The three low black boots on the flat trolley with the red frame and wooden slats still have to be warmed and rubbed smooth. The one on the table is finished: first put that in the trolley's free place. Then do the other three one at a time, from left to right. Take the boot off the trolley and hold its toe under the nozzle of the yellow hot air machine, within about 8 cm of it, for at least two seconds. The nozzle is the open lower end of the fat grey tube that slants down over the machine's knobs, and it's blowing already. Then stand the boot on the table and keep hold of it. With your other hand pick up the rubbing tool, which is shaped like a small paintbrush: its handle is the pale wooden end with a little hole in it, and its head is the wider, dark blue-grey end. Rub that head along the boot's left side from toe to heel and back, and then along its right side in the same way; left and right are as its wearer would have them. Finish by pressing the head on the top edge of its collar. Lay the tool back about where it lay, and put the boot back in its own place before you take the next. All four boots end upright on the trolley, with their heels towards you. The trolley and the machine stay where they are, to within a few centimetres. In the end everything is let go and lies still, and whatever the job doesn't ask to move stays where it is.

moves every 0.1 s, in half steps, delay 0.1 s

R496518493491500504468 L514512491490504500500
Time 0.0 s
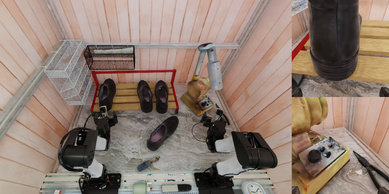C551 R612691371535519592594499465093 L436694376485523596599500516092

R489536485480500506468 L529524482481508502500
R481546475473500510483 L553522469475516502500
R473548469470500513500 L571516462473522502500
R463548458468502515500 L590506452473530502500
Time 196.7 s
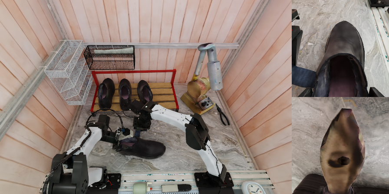C551 R489703348474597501597526494033 L481691323585553498499498400067

R592496460513474464490 L497518505
R607498458514470458490 L497518505
R613496459517470455490 L497518505
R607496458518468453490 L497518505
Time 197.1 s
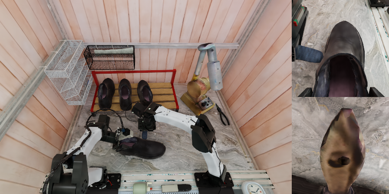C551 R500701347489599512599511506033 L481691322585553498499497400067

R602500461518468453490 L496518507
R594502459518468453490 L496518507
R588504458517470455490 L496518507
R576506457513474462490 L496518507503498505490
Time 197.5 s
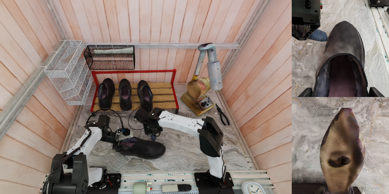C551 R512700345506596527598489519033 L481691322585553498499497400067

R566506458511480470490 L496518507503498505490
R548506472509486480490 L496518507
R532502485508490485490 L496518507503500505490
R518498502506494493490 L496518507503500505490
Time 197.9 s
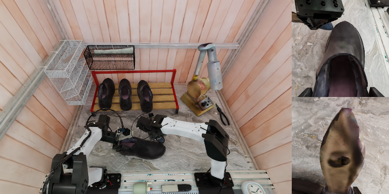C551 R520701341517592536593473526033 L481691322585553498499497400067

R511490513507496498490 L496518507503500505490
R510488519508498500490 L497516505505500505490
R509486521508498500490 L497516505505500505490
R507486520508498502490 L497518505503500505490
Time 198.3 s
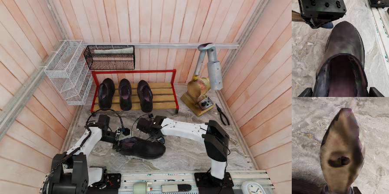C551 R521701341518590539591469528033 L481691323585553498500497400067

R511486521505500503490 L497518505503500505490
R515488522503502503490 L497518505503500505490
R516488518 L497518505503500505490
R511488513 L497518505503500505490
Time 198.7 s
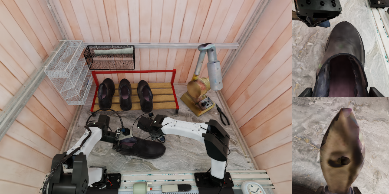C551 R522700344519590540590468529033 L481691323585553498500497400067

R506488508 L497518505503500505490
R505488505 L497518505503500505490
R505488505 L497518505503500505490
R505488505 L497518505503500505490
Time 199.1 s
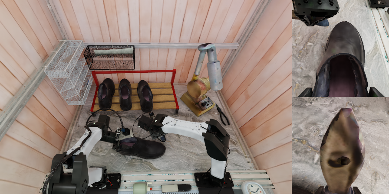C551 R523700345519590540590468529033 L481691323585553498500497400067

R505490503 L497518505503500505490
R506498501 L497518505503500505490
R504504499 L497518505503500505490
R502506499 L497518505503500505490
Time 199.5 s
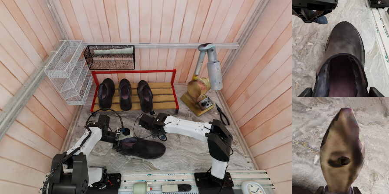C551 R523698345517589541591470528033 L481691323585553498500497400067

R500504500 L497518505503500505490
L497518505503500505490
R500504500 L497518505503500505490
L497518505503500505490
L497518505503500505490
L497518505503500505490
L497518505503500505490
L497518505503500505490
L497518505503500505490
L497518505503500505490
L497518505503500505490
L497518505503500505490
L497518505503500505490
L497518505503500505490
L497518505503500505490
L497518505503500505490
R499500496493484494490 L497518505503500505490
R498496489488466491490 L497518505503500505490
R497490477482444488490 L497518505503500505490
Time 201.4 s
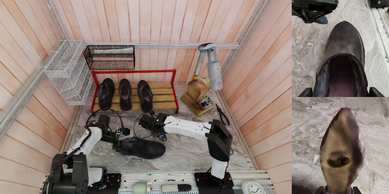C551 R523698345517589541590468531033 L481691323585553498500497400067

R496484464476428488490 L497518505503500505490
R492474449473420491490 L497518505503500505490
R487464441472414495490 L497518505503500505490
R484468430472412497490 L497518505503500505490
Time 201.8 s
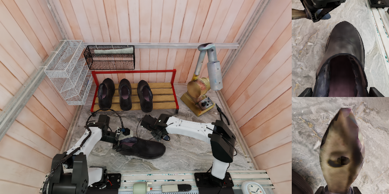C551 R525698342514592537573465559033 L481691323585553498500497400067

R484476420470410495490 L497518505503500505490
R485484410470408495490 L497518505503500505490
R487486408468408494490 L497518505503500505490
R489488407470408495490 L497518505503500505490
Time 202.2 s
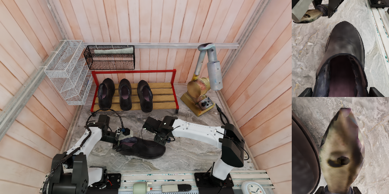C551 R524696333505596529540471587033 L481691323585553498500497400067

R489488407470408497490 L497518505503500505490
R490492405470408497490 L497518505503500505490
R492496405470408495490 L497518505503500505490
R494500406470408495490 L497518505503500505490
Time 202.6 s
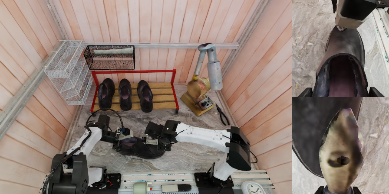C551 R523696321500598518499482598033 L481691323585553498500497400067

R498502405470408495490 L497518505503500505490
R500502405470408495490 L497518505503500505490
R502500406470408495490 L497518505503500505490
R503502410470408497490 L497518505503500505490
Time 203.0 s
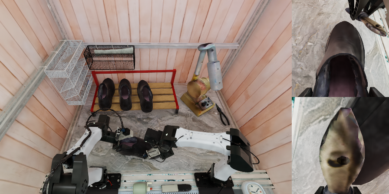C551 R522698311500600508457493590033 L481691323585553498500497400067

R506506415472408495490 L497518505503500505490
R508510426472414495490 L497518505503500505490
R506514433475418494490 L497518505503500505490
R505518446477430494490 L497518505503500505490
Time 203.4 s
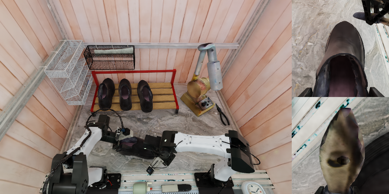C551 R522699302501600500423501564033 L481691323585553498500497400067

R507522454479440493490 L497518505503500505490
R509518463481456491490 L497518505503500505490
R506512466483468494490 L497518505503500505490
R505506470484480496490 L497518505503500505490
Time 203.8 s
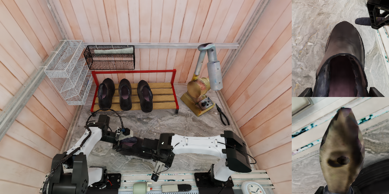C551 R522703299505600497409506542033 L481691323585553498500497400067

R505502472484488496490 L497518505503500505490
R505500472486492497490 L497518505503500505490
R505500472486494497490 L497518505503500505490
R504498474486496497490 L497518505503500505490
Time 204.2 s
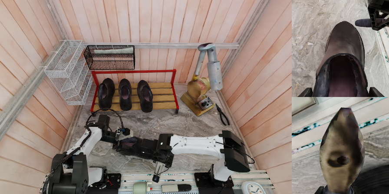C551 R522703298506600496407507537033 L481691323585553498500497400067

R504498474486496497490 L497518505503500505490
R506498477488496497490 L497518505503500505490
R504496483492498498490 L497518505503500505490
R502496490 L497518505503500505490
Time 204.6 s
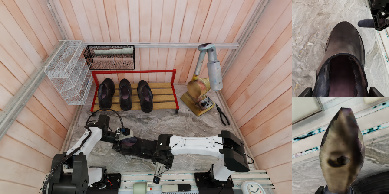C551 R522704296507599492407509535033 L481691323585553498500497400067

R501496496 L497518505503500505490
L497518505503500505490
R498498501 L497518505503500505490
R497498503 L497518505503500505490
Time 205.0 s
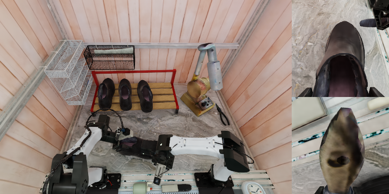C551 R523703295508599490407511535033 L481691323585553498500497400067

R497498503 L497518505503500505490
R497498503 L497518505503500505490
L497518505503500505490
L497518505503500505490
L497518505503500505490
R478500523507502506490 L497518505503500505490
R458502545513502513490 L497518505503500505490
R447504551517502516490 L497518505503500505490
R447508549517500516490 L497518505503500505490
R443508530514496518490 L497518505503500505490
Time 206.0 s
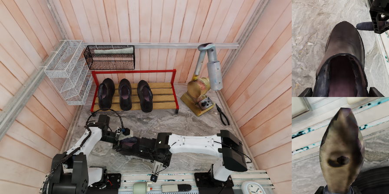C551 R518703298503600493407505536033 L481691323585553498500497400067

R430504516511496523490 L497518505503502505490
R410502513516492528490 L497518505505502505490
R392500513521490532490 L497518505505502505490
R375500513525484535490 L497516505505502505490
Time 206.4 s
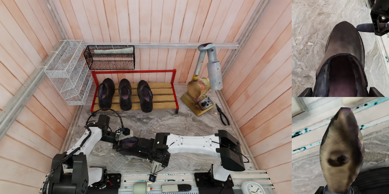C551 R515703298502600494406504535033 L481691323585553498500497400067

R375496515526482535490 L497518503505502505490
R381494525529482532490 L497516503505502505490
R386492530530482530490 L498516501505502505490
R388490539532484528490 L498518501505502505490
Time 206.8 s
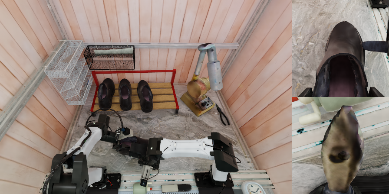C551 R500702297490600502404490526033 L481691323585553499501497400067

R389488541533484526490 L498518501502502507490
R386486545535484527490 L498518500502504507490
R382484548539484528490 L498518500502504507490
R405486543533488524490 L499518498502504507490
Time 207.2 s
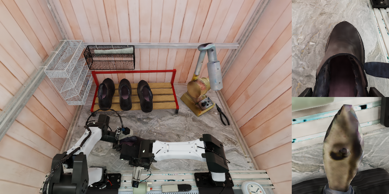C551 R488702298483598510403482515033 L481691324585553499501497400067

R389484549538490530490 L499518498505504505490
R390486554541492526490 L499518498502504507490
R385492559546490523490 L497518497502504507490
R387496561551490520490 L497518497502504507490
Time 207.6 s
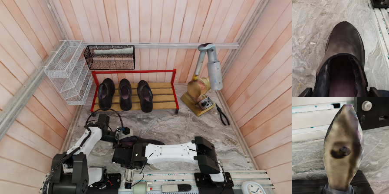C551 R475702299474595518404473504033 L481691324585553500502497400067

R403498563548492516490 L497518495502504507490
R410494565546494515490 L499518496502504507490
R448488553530500511490 L499518494502504507490
R482484541517506506490 L498518493502504507490
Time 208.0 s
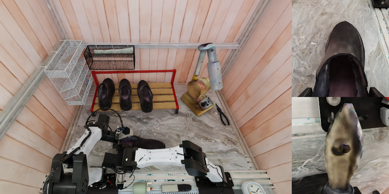C551 R463705302470591529405471492033 L481691324585553500502497400067

R521486526502512499490 L497518495502504507490
R548492516493518494490 L497518495502504507490
R569490511485522492490 L498518493502504507490
R587486507480524491490 L498518493502504507490
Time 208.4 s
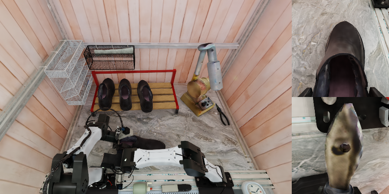C551 R464705301471592528404472493033 L481691324585553500502497400067

R593476506475526492490 L498518493502504507490
R596472505475528494490 L498518493502504507490
R600476504475528492490 L498518493502504507490
R604482502476528488490 L498518493502506507490
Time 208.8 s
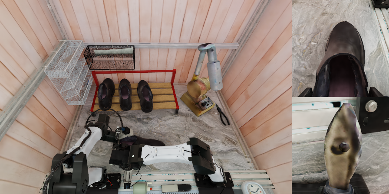C551 R477704299479596518403478504033 L481691324585553500502497400067

R577488504484524490490 L498520493502506507490
R578494502484524488490 L498520491502506507490
R585500498485524486490 L498520493502504507490
R570500498488520489490 L499518494502504507490
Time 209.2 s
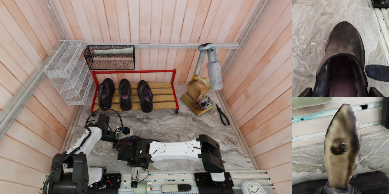C551 R489703298487599509402486515033 L481691324585553500502498400067

R569496494488520489490 L499518494502504507490
R571496495488520491490 L498518493502504507490
R585500498488522489490 L497518495502504507490
R590496503489520487490 L498518493502504507490
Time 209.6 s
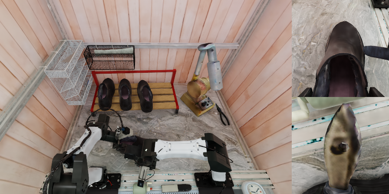C551 R500704297496600504403495524033 L481691324585553500502497400067

R582492511492518490490 L498518493502504507490
R578494517494516490490 L498520493502504507490
R570498519494514492490 L498518493502504507490
R561500521494512492490 L498518493502504507490
